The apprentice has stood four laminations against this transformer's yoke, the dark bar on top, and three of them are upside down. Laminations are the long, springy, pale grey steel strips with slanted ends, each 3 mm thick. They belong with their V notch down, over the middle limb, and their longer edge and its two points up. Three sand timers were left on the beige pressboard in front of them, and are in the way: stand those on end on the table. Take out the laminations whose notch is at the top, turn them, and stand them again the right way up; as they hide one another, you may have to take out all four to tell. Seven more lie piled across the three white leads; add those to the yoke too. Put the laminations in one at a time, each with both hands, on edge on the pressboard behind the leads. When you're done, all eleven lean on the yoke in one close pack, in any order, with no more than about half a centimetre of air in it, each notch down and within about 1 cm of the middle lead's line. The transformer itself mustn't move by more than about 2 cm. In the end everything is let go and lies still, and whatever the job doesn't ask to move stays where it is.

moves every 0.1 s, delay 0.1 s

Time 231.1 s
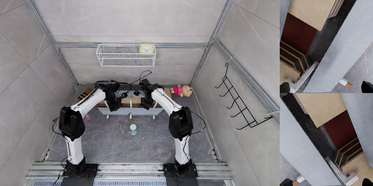C549 R514691387502594535545468583089 L448689384501597524543521412089

R502509472485490497500 L492499487493505503500
R503507474487490497500 L491499490495505503500
R503506476488490497500 L491498492496505503500
R503506478489490497500 L491498493497505503500
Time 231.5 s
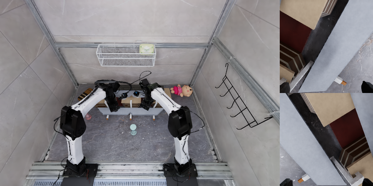C549 R514692385501595531545472585089 L448689383502598520543518411089

R503505480490491497500 L492498494497505503500
R503504484492492497500 L495497496499505503500
R503503488494494497500 L498497498500504502500
R503503492496496497500 L499497500
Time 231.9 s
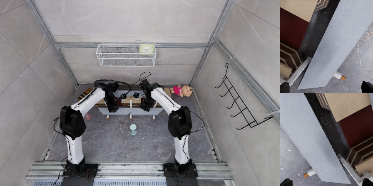C549 R514692381501597525540477589089 L446689381500599517540516410089

R502502496498498498500 L499497501
L500497501
L500498501
L500498501
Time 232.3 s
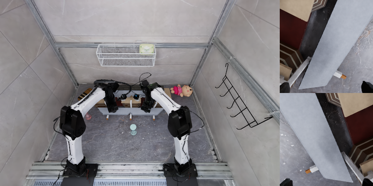C549 R515693379502598521537479591089 L446689381500599517538516409089

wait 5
R499515502497501500500 L499513502496499499500
R498527502493501500500 L499526503493499499500
R498528502493501500500 L499527503492499500500
R498528501492501501500 L498535502490500500500
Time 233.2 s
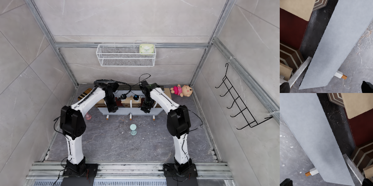C549 R515698380503598518537482591089 L445690382499599516538515409089

R499522501493501502500 L499535501490500499500
R498520501494500502500 L499532500490500499500
R499515500495500502500 L500525500492500499500
R498513499495500502500 L501523500492501499500
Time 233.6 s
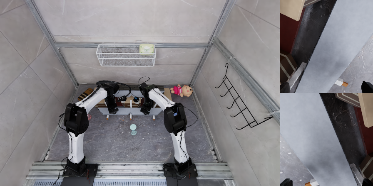C549 R515705380504599511538488592089 L444698383499600509539509408089

R498511500495500502500 L501521499493501499500
R499511500495500502500 L501521499493501499500
R500511499495500501500 L500522497492501499500
R500510497495499501500 L500522497492500499500
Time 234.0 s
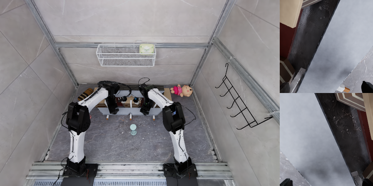C549 R514709381503600508538492592089 L445702384499600506539506408089

R500510496495499501500 L500521497492500499500
R500510495494499501500 L500521495491500499500
R501508495495499501500 L500518495492500499500
R501506495496499501500 L499516494493500500500
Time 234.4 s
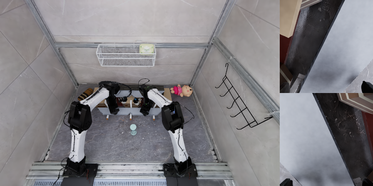C549 R514712381503600505538494592089 L445704385500600503539503408089

R501503495496499501500 L499513493494501500500
R501502495497500501500 L499512493494501500500
R501502495497500501500 L499512493494501500500
R502502495497500501500 L499512493494500500500
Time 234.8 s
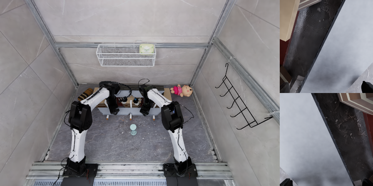C549 R514712381502600505538495592089 L445705385500600502539502408089

R502502495497500501500 L499511494495500500500
R502502495 L499507496496500500500
R501502496 L499503498
R501502496
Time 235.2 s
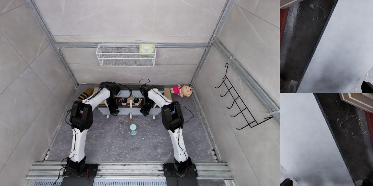C549 R514712381501600503538497592089 L445708383500600497539498408089

R501502497
R501502498
hold
hold
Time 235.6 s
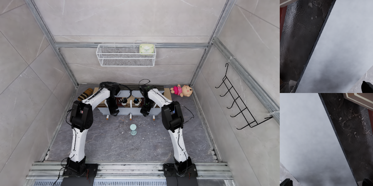C549 R514713380501600502538497592089 L445708383500600497539497408089

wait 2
R500500500500500499495 L500500500500500500495
R500500500500500499495 L500501500500500500495
R500500500500500499494 L500501500500500500494
R500500501500500500494 L500500500500500500494
R500500501500500500494 L500500500500500500494
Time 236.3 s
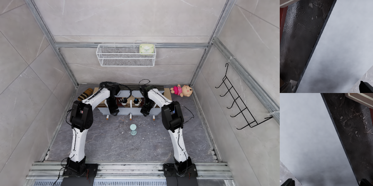C549 R514713380501600502538498592082 L445708383500600497539497408082

R500500501500500500494 L500500500500500500494
R499500500500500500494 L500500500501500500494
R499500500500500500494 L500500500500500500494
R499500500500500500494 L500500500500500500494
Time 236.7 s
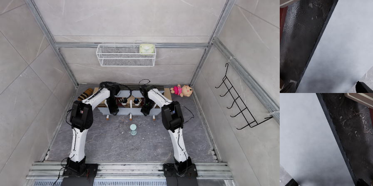C549 R514713380501600502538498592074 L445708383500600497539497408074

R500500501500500500494 L500500500500500500494
R500500501500500500495 L500500500501500500495
R499500501500500500495 L500500500501500500495
R499500501500500500507 L500501500501499500507
